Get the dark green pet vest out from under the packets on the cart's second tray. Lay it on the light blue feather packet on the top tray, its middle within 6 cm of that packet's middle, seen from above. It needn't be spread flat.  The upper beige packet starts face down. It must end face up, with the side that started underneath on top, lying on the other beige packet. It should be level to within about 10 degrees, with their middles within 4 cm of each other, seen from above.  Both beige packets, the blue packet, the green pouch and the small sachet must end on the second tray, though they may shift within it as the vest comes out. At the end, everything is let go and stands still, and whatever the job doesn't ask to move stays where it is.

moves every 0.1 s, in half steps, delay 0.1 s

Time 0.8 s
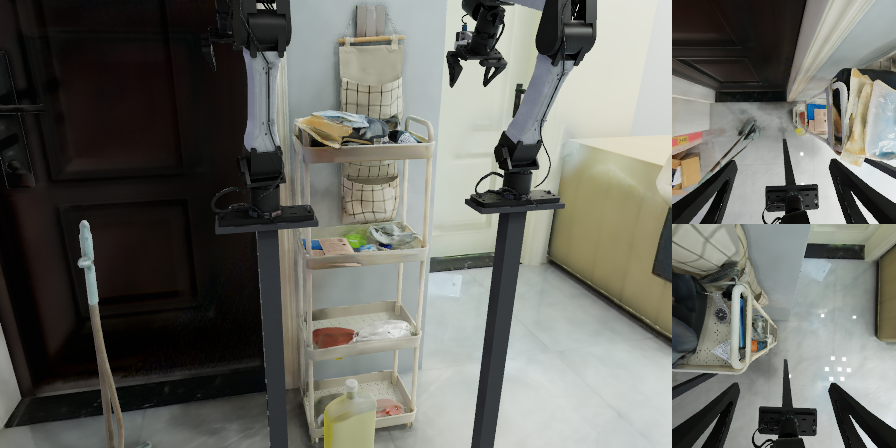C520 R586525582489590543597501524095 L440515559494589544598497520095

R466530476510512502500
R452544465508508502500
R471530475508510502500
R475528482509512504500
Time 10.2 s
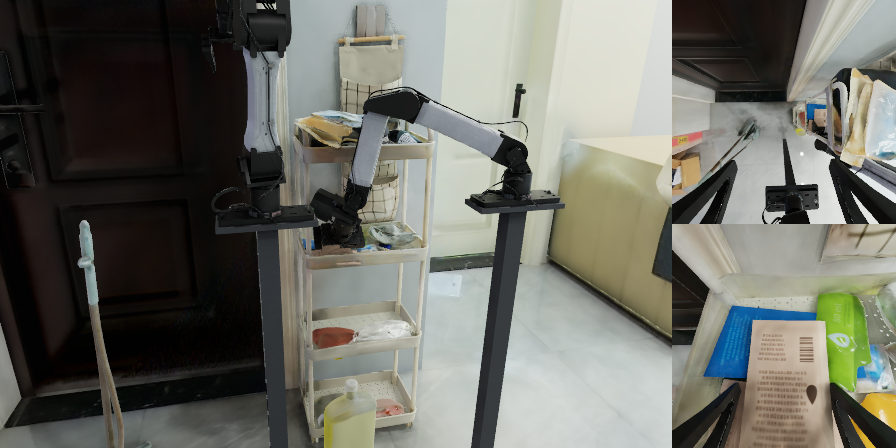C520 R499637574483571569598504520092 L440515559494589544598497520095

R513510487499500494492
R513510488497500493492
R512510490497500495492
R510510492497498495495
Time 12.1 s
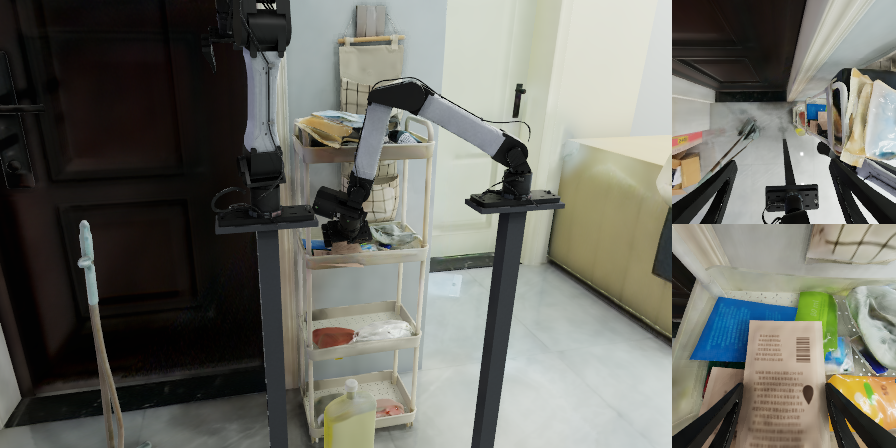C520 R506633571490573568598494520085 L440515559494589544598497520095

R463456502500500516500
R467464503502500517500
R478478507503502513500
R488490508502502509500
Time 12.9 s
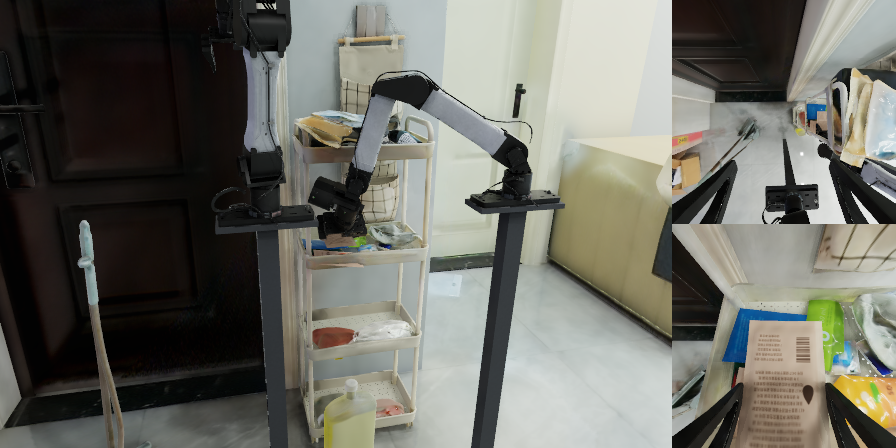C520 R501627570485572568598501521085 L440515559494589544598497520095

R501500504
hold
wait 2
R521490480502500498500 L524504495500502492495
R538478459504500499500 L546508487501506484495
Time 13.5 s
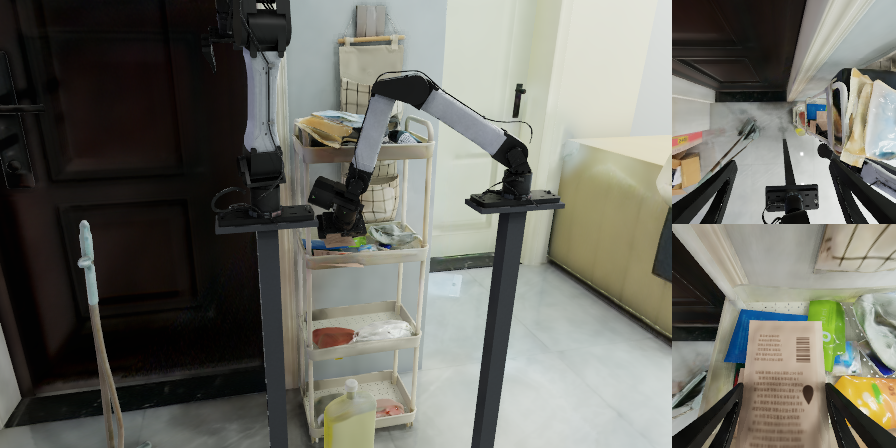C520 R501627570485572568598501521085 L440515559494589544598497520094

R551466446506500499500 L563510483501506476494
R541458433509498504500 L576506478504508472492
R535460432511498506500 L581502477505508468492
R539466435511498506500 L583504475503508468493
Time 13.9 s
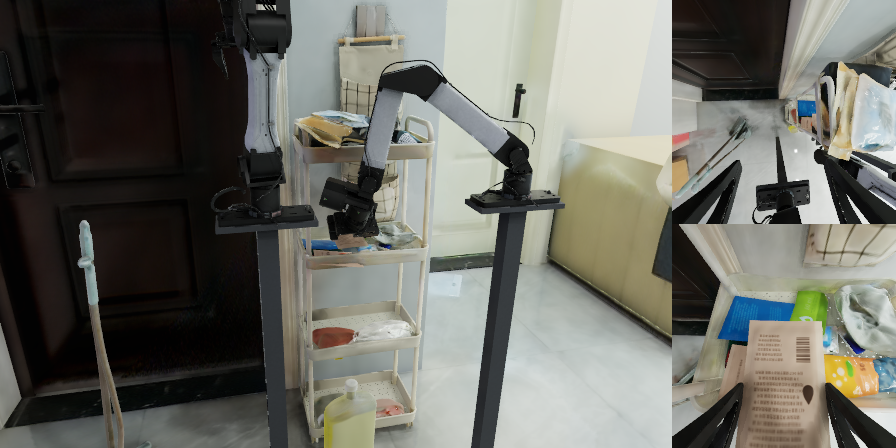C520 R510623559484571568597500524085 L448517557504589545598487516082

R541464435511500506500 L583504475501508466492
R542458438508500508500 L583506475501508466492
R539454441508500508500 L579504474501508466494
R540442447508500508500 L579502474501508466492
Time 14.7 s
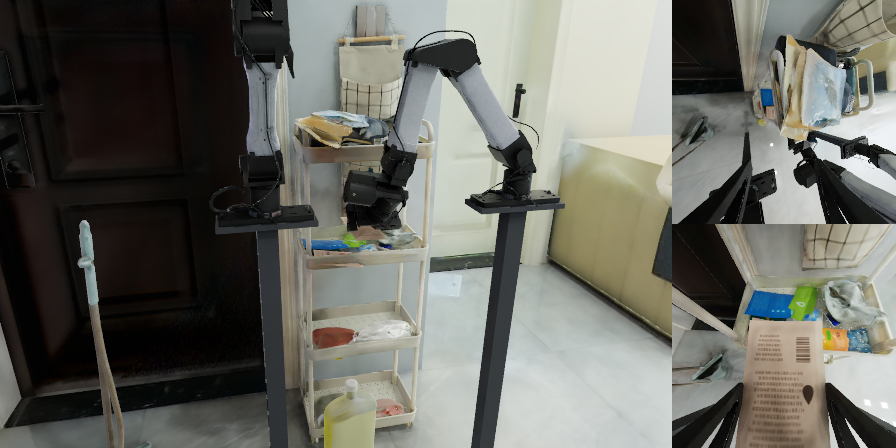C520 R518607539472568568595510529085 L470521551533585542592461508061

R545422479507500497500 L573494483503508466494
R546420486509500496500 L571494485503508466492
R546418487510498494500 L569494484503508466492
R547420490510496492500 L569494484503508466495
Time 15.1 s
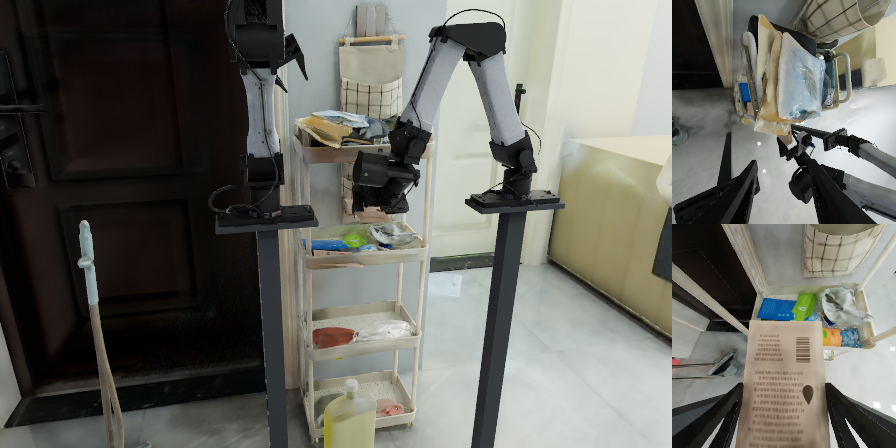C520 R521595534468567567594514530085 L478522548544580541586450505052

R546418496510496492500 L567490484503508466492
R545418500510496492500 L567490486504508464492
R544420504512496492500 L564490487504510464495
R541418507512496492500 L562490487504510464495
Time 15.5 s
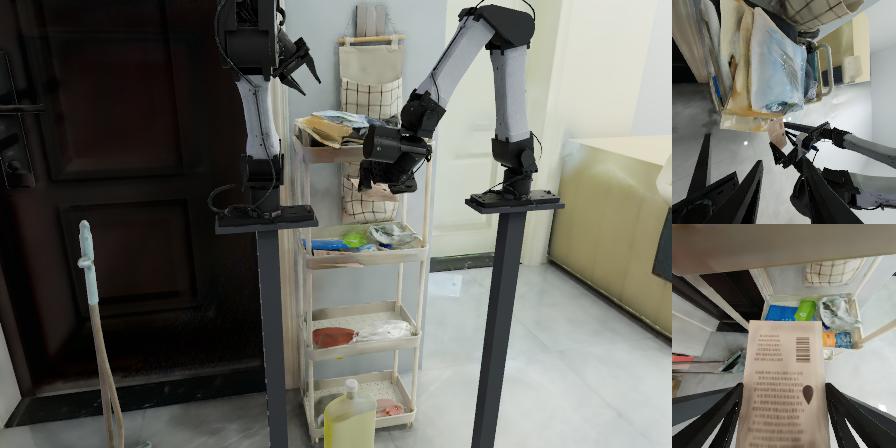C520 R524580531464566566593518532085 L488524545556573538579439501042

R539416509512496492500 L562486489503510466495
R534412512512496492500 L562486489503510466500
R526408512511494494500 L560484488503512466500
R523404515511494496500 L557486490503512466500
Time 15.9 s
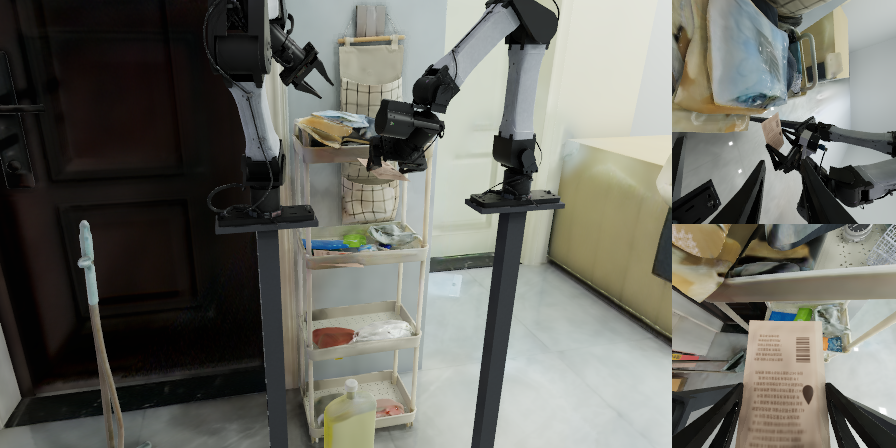C520 R529566532462565565592520534085 L497525543569564535569427498037

R523406517511494494500 L555486492503512466500
R524406520511492494500 L553486493503512466500
R524406524514492493500 L552484495504512464500
R523406526514492493500 L550482495504512464500
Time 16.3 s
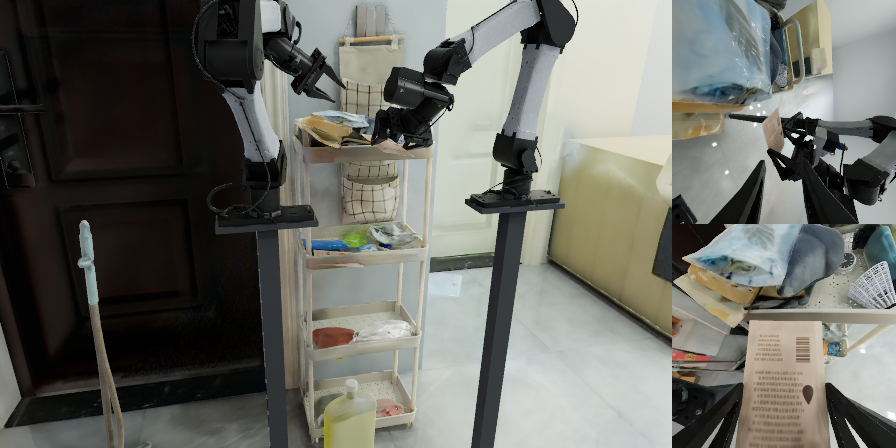C520 R531551533457564564590523537085 L504527541578554530558419496037

R523406527514494493500 L550482497503514466500
R524406530513494495500 L548480498505516466500
R524408530513494495500 L547480500505518466500
R519436525512496492500 L549484502506520462500
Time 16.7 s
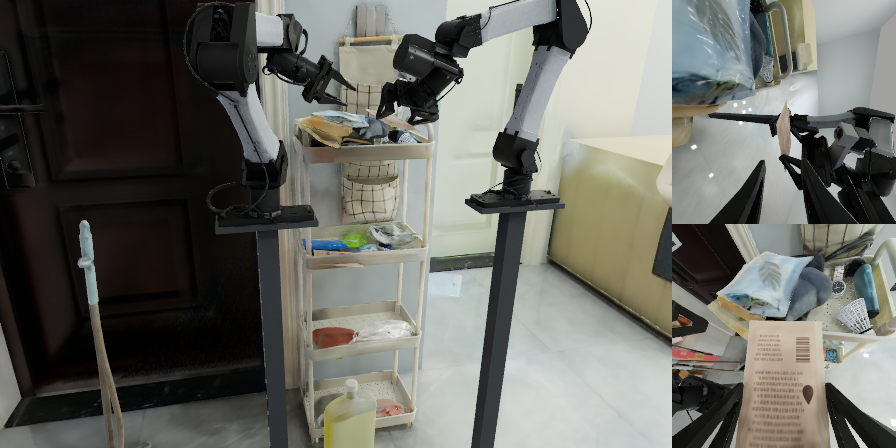C520 R534539535454562564588525540085 L510528541585545526548412495037

R513464517510498490500 L554486506507524460500
R508488512511498488500 L556486508507520469500
R506494510510498490500 L553480510509514477500
R502494509508498493500 L547476508511508486500
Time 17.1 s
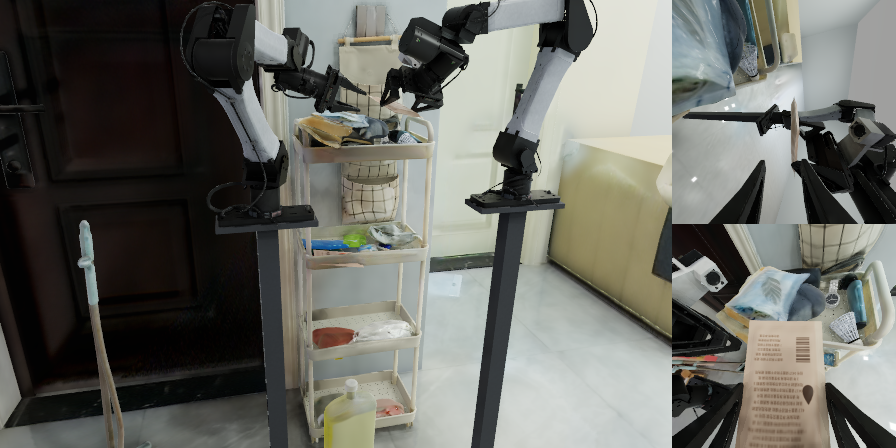C520 R535533537454561564588524541085 L517531542593533518535407493037

R500494508508500493500 L529476506510504490500
R501492506507500495500 L522482511508500493500
R499494504 L518492512505498495500
R498496502 L520498511
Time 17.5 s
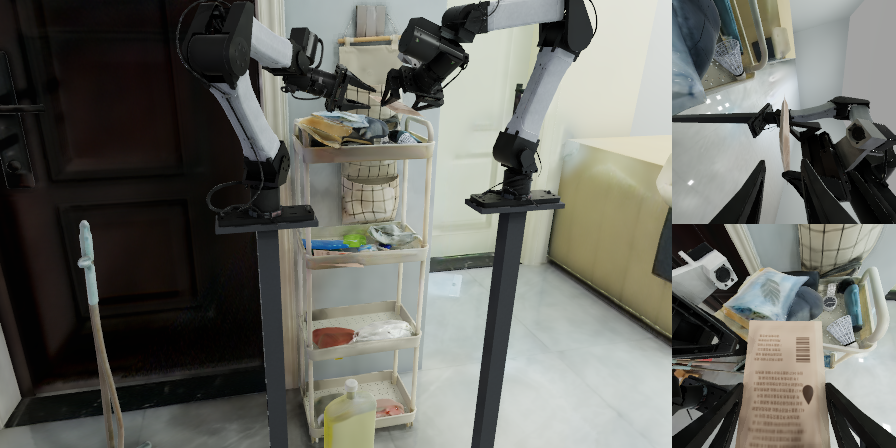C520 R536533538455561565588520542085 L523529542595529516531405490037

L521498509
L519498508
L519496508
L514498509
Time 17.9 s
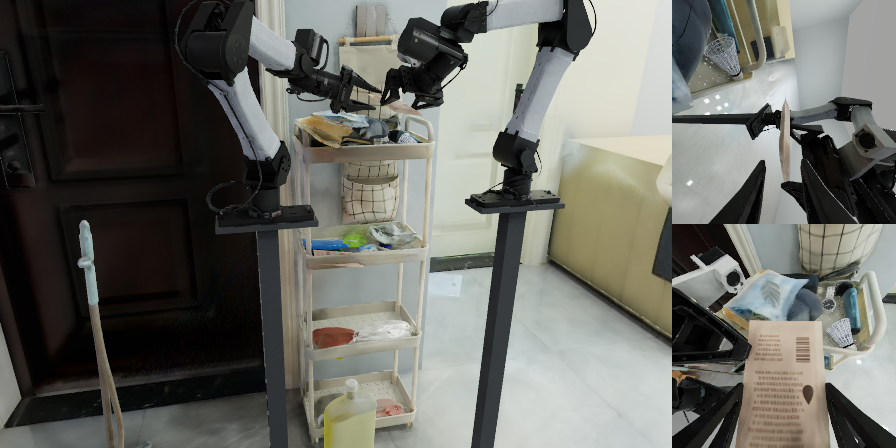C520 R536533538455560566589519542085 L525530543595528515530405489037

L508496508
L505496507
L503496505504498499495
L503496503504500499495
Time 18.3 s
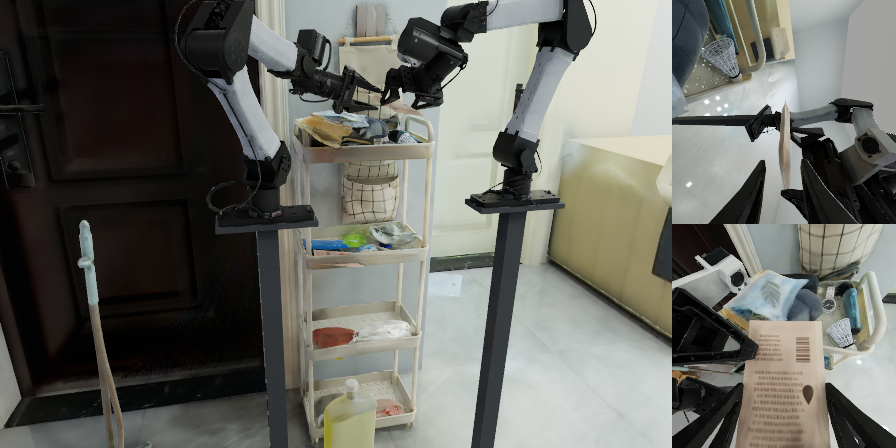C520 R536533538455560566589519542085 L526530543595528516530405489035

L503496503504500499492
L502496502502500498492
L502498502502500498492
L500500500500500500492
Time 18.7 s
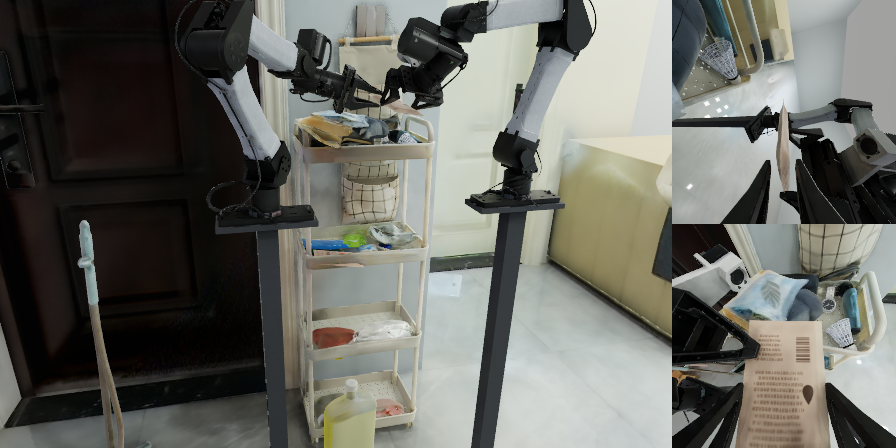C520 R536533538455560566589519542085 L527530544595528517530405488026

L500500500500500500492
L500500500500500500492
L500500500500500500492
L500500500500500500493
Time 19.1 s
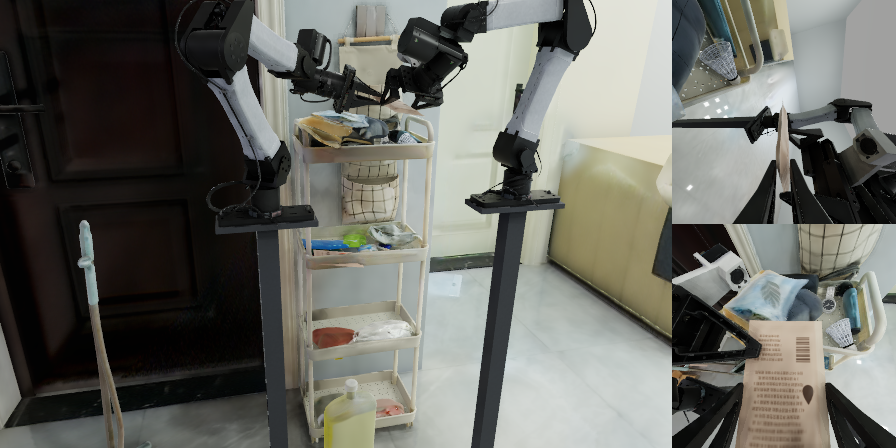C520 R536533538455560566589519542085 L527530544595527517530405488014

L500500500500500500495
L500500498500500500495
L500500498500500500495
L500500498500500500495
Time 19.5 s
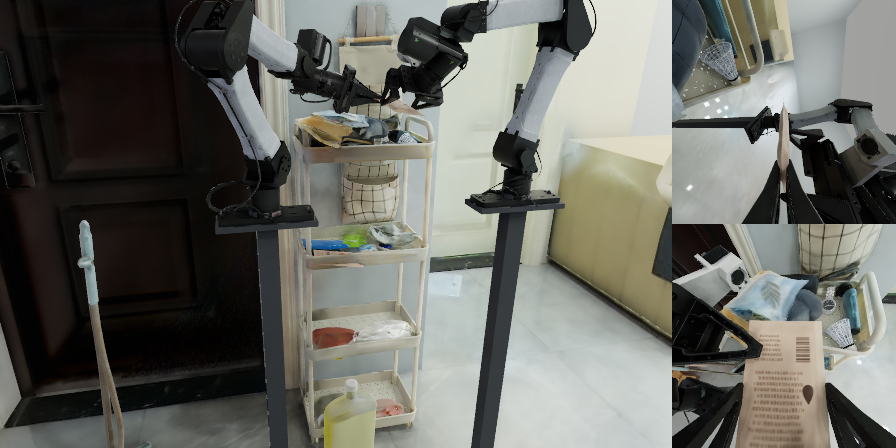C520 R536532538455560566589519542085 L527530544595527517530405488005

L500500498500500500495
hold
hold
L498500500500500500506
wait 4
R500502500500500500514
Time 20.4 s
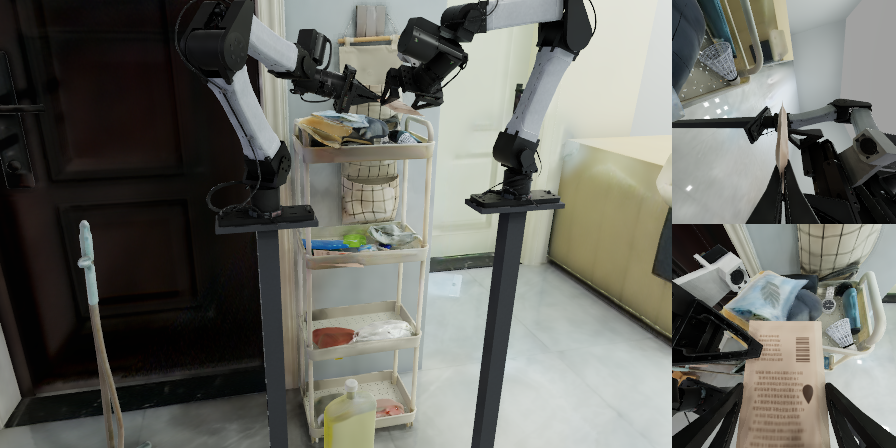C520 R536532538455560566589520542085 L527530544595527517530405488004

R500502500500500500510
R500502500500500500507
hold
L500496500
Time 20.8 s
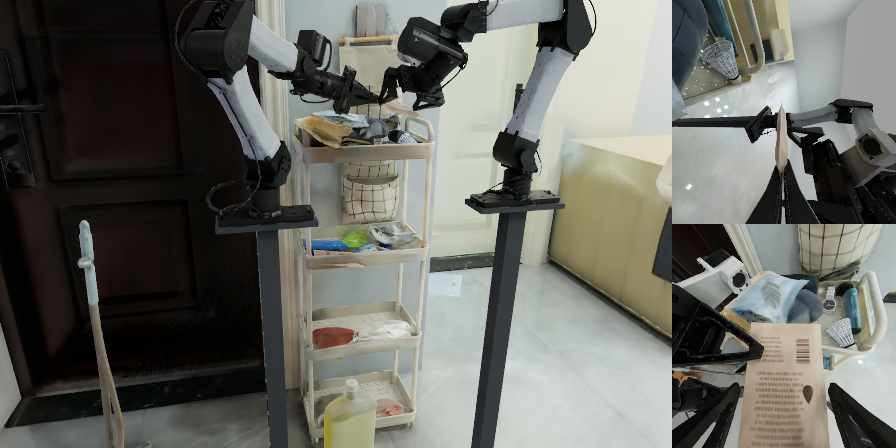C520 R535532538455560566589520542094 L527530544595528517530405489004

L502496500
R509496486 L476496497
R517490471 L452496494
R510514472500504498500 L436492486505498505500
R504540480500510498500 L435490478509498514500
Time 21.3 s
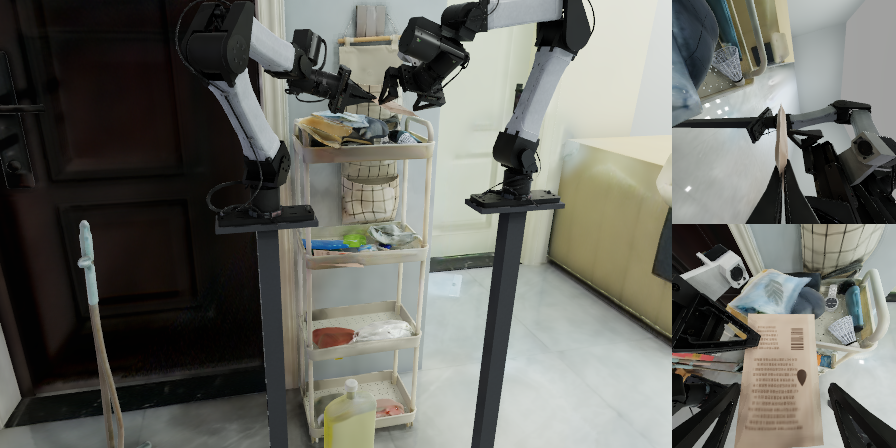C520 R535532535453560565588521543094 L522530544594528520530405489004

R500572498501514496494 L450488469512500521500
R493588505503514497494 L462478469513500523500
R490602506501512494491 L468470470515500524500
R495586503500508492494 L479462475515502516500
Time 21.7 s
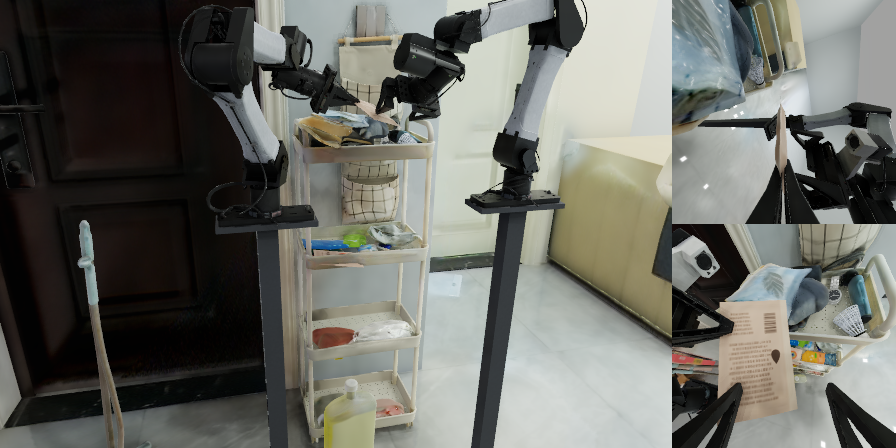C520 R533539533455558568589524538088 L513532542588540526544411487004

R498596502497506487489 L481446473516504512500
R499608504493506484491 L481434473519504508500
R496626507494508482495 L477426473523504509500
R503612505492504480500 L491424474520508500500
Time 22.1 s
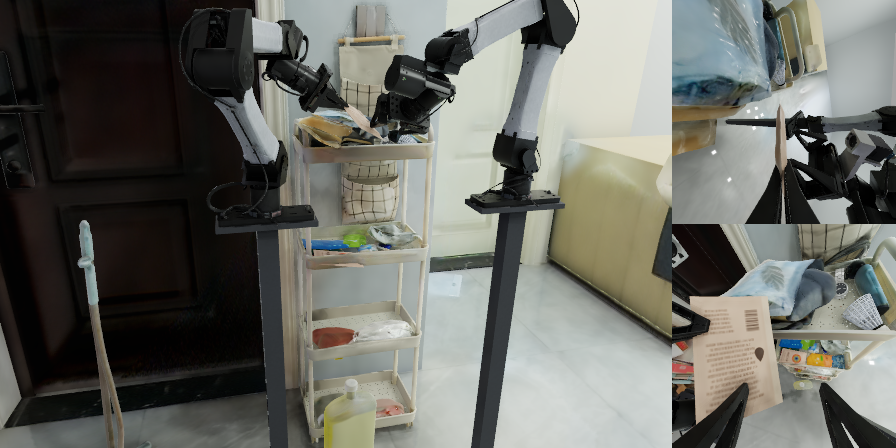C520 R529547534456553572590527535076 L506534541577554533560421488004

R504616501490502479494 L496414471521510498500
R500622498488502481494 L501406469523512497500
R496634499487504483495 L497402469525512497500
R499614496485502482500 L508408473523514491500
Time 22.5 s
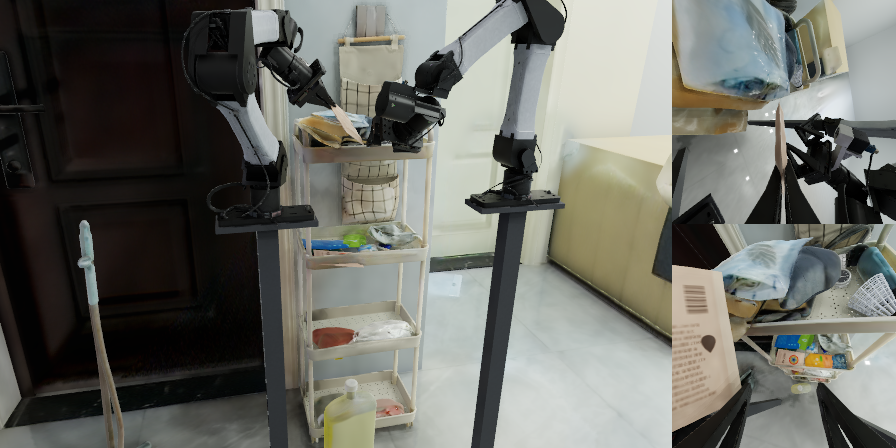C520 R527560536461555574592522532069 L500531538569562539570430486005

R488586497488504497491 L491446474516508503500
R479574502490506506491 L476478478507500516500
R482592508493508503495 L463482480507496522500
R492578508494506501500 L470482487510496521500
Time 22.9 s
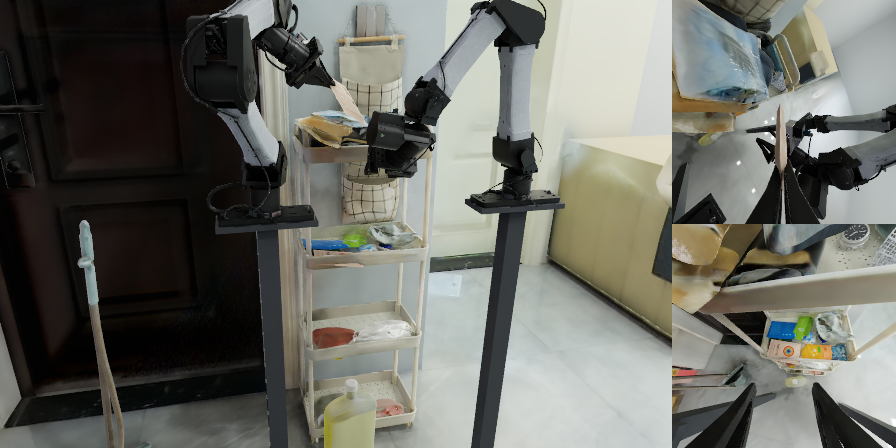C520 R525574536465559573593519530060 L498521535570558543570433476004

R490574510493506503494 L464482488511494523500
R483572511493508505494 L462486488511494527500
R482590515493508503494 L454480488514492530500
R489572512494506501500 L463484490511494523500
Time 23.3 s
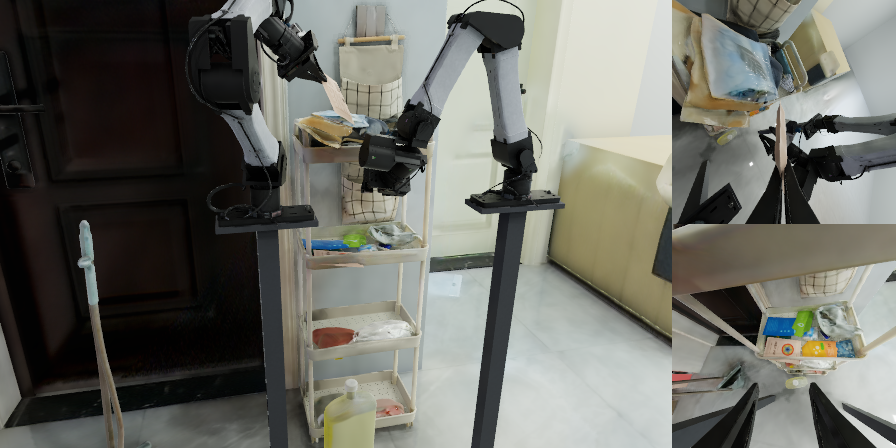C520 R522586538467559574594520526054 L494518533562562548578442475004

R484566515493506505489 L461486490511494525500
R479568520492504507491 L461488490511492527500
R476584525493506505495 L455482492514492532500
R482568519493504503500 L464482494511494525500
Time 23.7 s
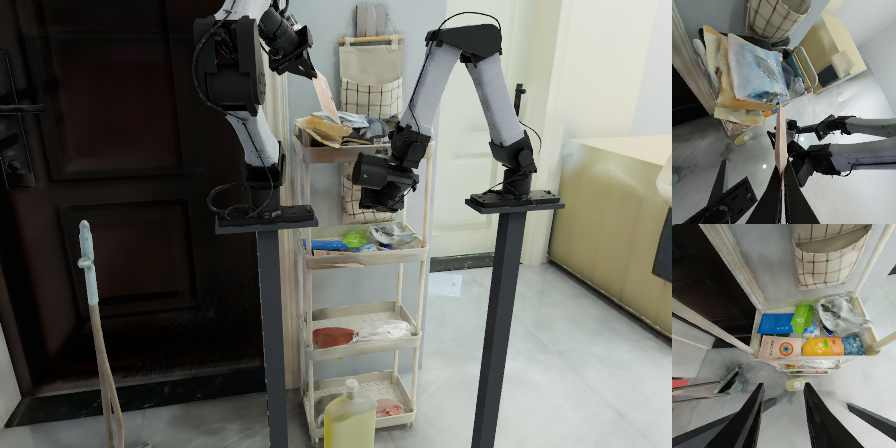C520 R520599542470560574595521522043 L488516531551566555585454475004

R474560523493502505494 L462484498511492525500
R465556529492502507494 L459488499511492527500
R462570541491504504500 L452486502514490532500
R475558529491502502500 L463486502511492525500
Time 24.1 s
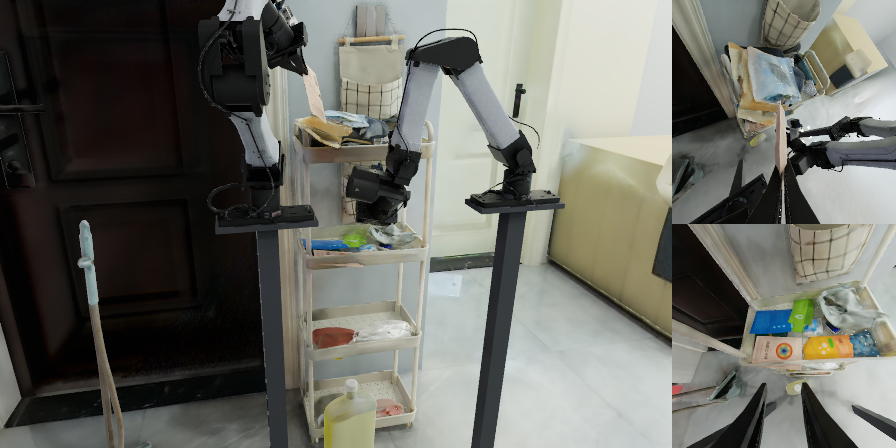C520 R517607546471561574596522519038 L483514531542568559590464476004

R476552534489500502500 L461486508513494525500
R473548541489500502500 L458486515514492528500
R465558556488500499500 L454484523516490530500
R478550544488500497500 L466482517515494524500
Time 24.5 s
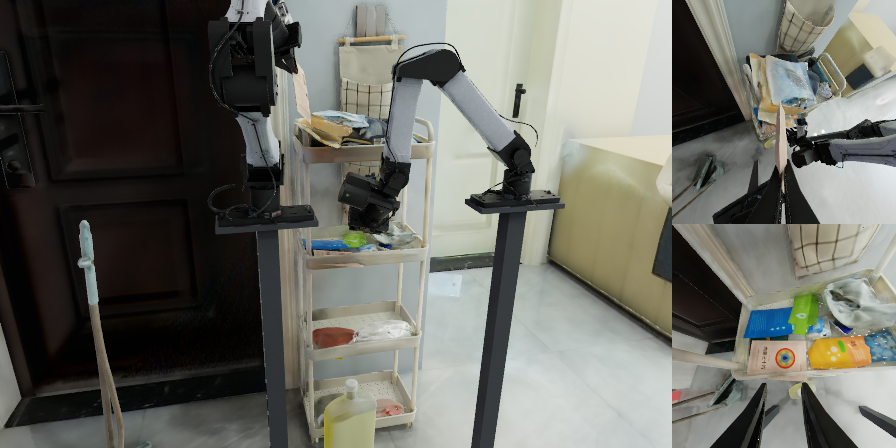C520 R514615553473563573596524515037 L477514532531570564595476479004

R478548542486498499500 L466480534520494523500
R476546546484496500500 L463478547525494524500
R472552553483496502500 L463480557529494525500
R482546545485498501500 L468486552524494520500
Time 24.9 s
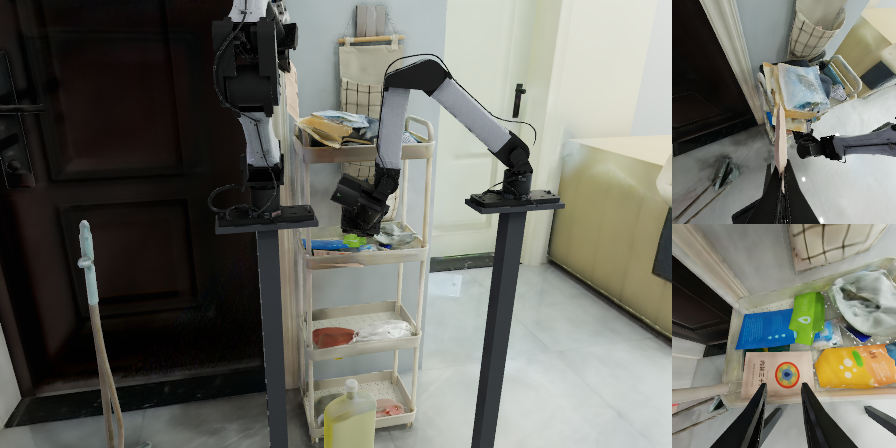C520 R510621562474566571596525511037 L473513535523568569597488480004

R484544535485496503500 L477486538517496514500
R483540523485496503500 L484484525514498509500
R482538519487496505500 L488486518511498506500
R486536517487496505500 L491490514507498504500
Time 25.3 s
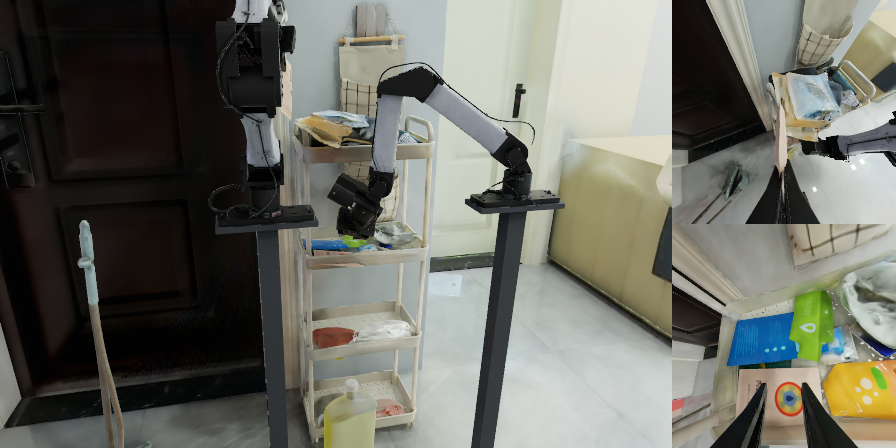C520 R507626570474569568596528508037 L470513539518565574598494481004

R492532517489498506500 L495490511505500503500
R493530513489496504500 L495492511
R492526508491496504500 L498492510
R492524507491496504500 L498494508
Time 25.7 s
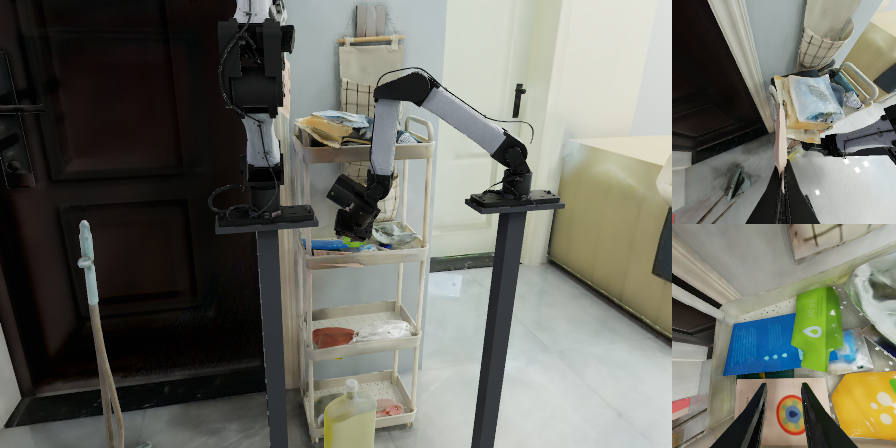C520 R506629573473571565595530506037 L470512540517564575598496481004

R494524507491498504500 L499498506
R496526509491498502500
R497522505491498502500
R500520502494498501500
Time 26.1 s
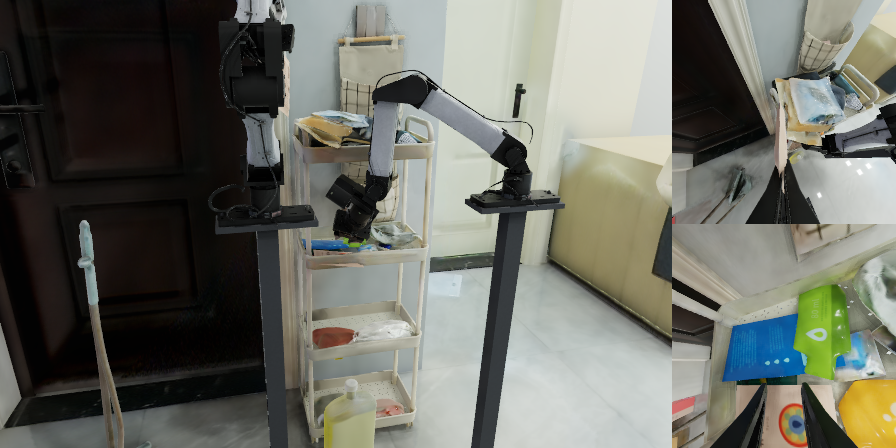C520 R505631575472572564594532505037 L469511541517563576598497481004

R501516496494496501500
R501516496
R503516495
R503516497
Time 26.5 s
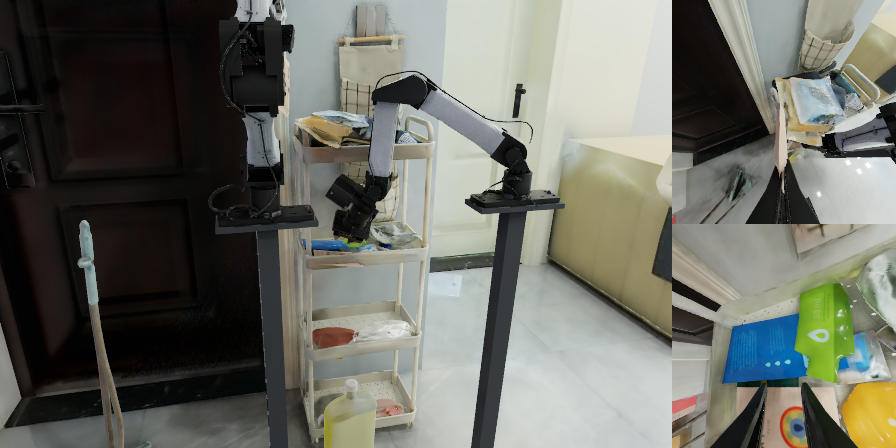C520 R504631575471572563594533505037 L469512541516563576598497481004

R505514497
R505510497
hold
hold
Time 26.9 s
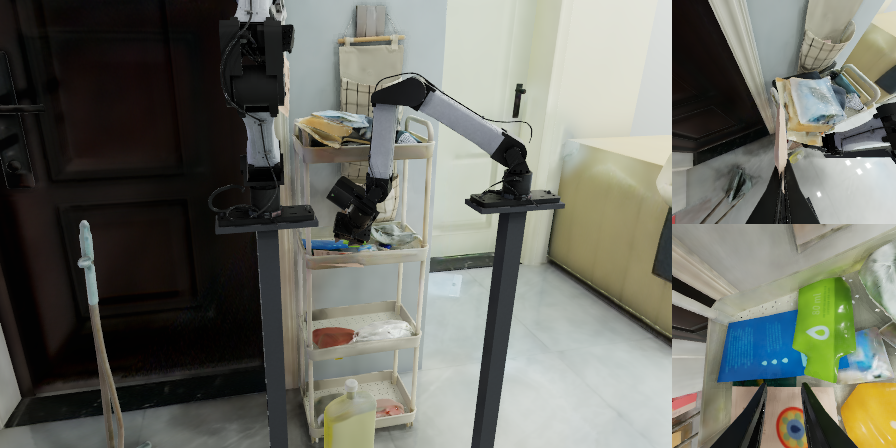C520 R505633575470573561594533506037 L469512541516563576598497481004

hold
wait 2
R503504503
R503506507
R502510511
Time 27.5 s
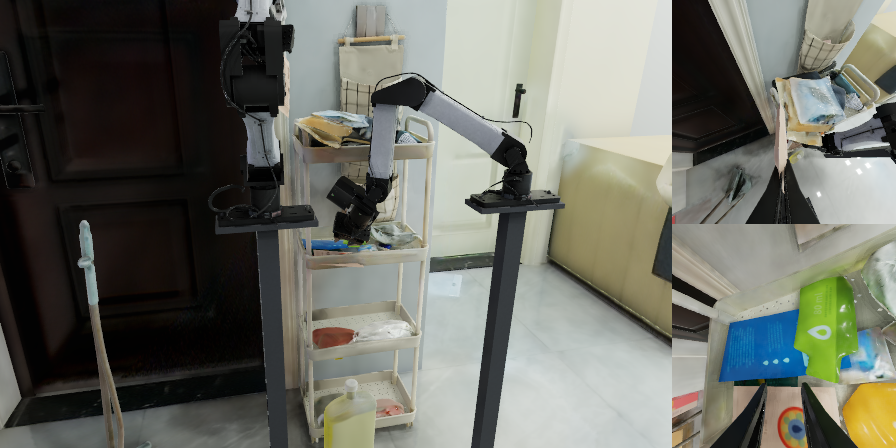C520 R504633575470573561594533506037 L469512541517563576598497481004

R499510512
R494506509
R489498506
R485502505
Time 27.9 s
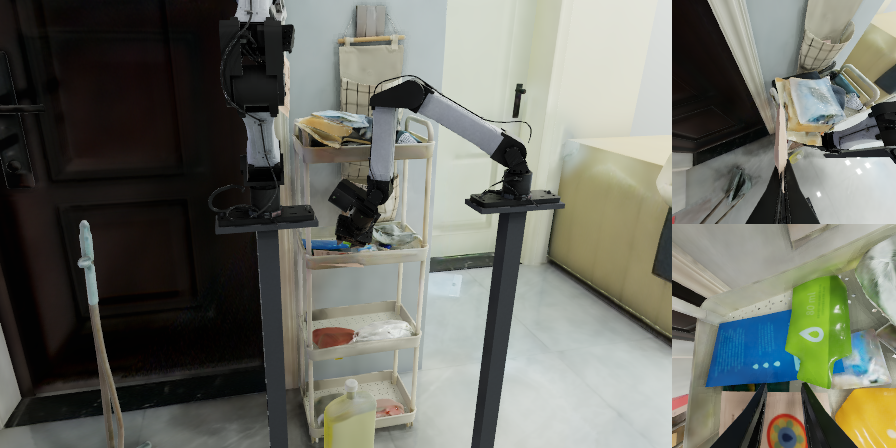C520 R506636576472574561595532505037 L469512541517563576598497481004

R485508505
R487516505
R491520504
R490514510508490493500
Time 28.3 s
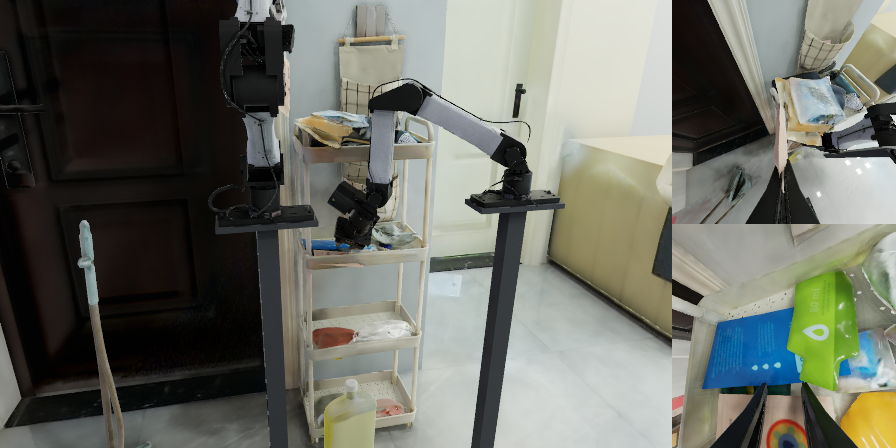C520 R505638576471574561595532506037 L469512541517563576598497481004

R489508514513482487500
R490508516516474481500
R492510519519472478500
R494512519516478483500
